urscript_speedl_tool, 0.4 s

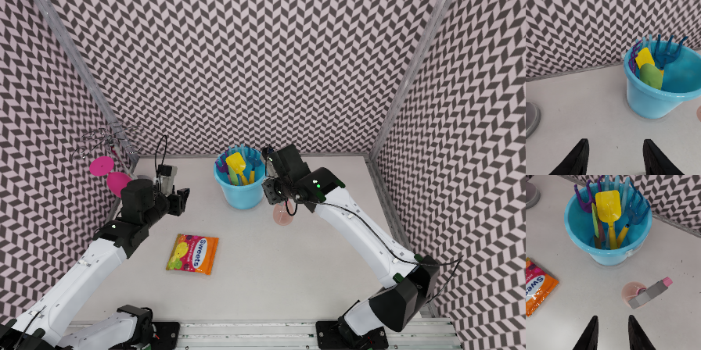R 20 588 447, -32 75 58, 87 -1 49, 28. L -271 623 463, 23 45 86, 97 0 -25, 50. Camera 881, -1 77 64, 100 1 0

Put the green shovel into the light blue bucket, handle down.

speedl(in_tool([-0.017, 0.013, -0.026, 0.00, 0.01, 0.00]), a=5) # right
rq_move(177) # right
speedl(in_tool([0.000, 0.000, 0.000, 0.00, 0.00, 0.00]), a=5) # left
rq_move(117) # left
